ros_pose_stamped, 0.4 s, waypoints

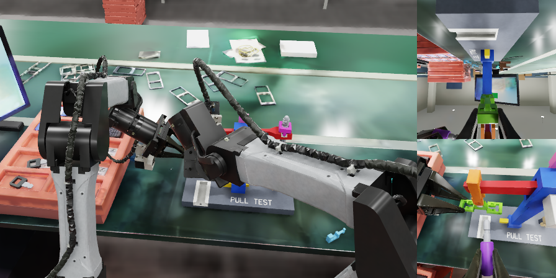R 297 12 199, 74 11 -66, 11 -99 -4, 13. L 386 80 139, -1 -86 -52, 100 -1 -1, 24. Camera -262 -45 730, 76 8 -64, 10 -99 0
right_pose: {position: {x: 0.2972, y: 0.0115, z: 0.1993}, orientation: {x: -0.911, y: -0.043, z: -0.409, w: 0.041}}
right_gripper: {position: 0.0131}
left_pose: {position: {x: 0.3857, y: 0.0804, z: 0.1389}, orientation: {x: 0.618, y: 0.613, z: -0.352, w: 0.344}}
left_gripper: {position: 0.0237}

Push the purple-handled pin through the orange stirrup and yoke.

right_pose: {position: {x: 0.3081, y: 0.0282, z: 0.1854}, orientation: {x: -0.917, y: 0.007, z: -0.399, w: 0.014}}
right_gripper: {position: 0.0000}
left_pose: {position: {x: 0.3854, y: 0.0804, z: 0.1386}, orientation: {x: 0.618, y: 0.613, z: -0.353, w: 0.343}}
left_gripper: {position: 0.0000}
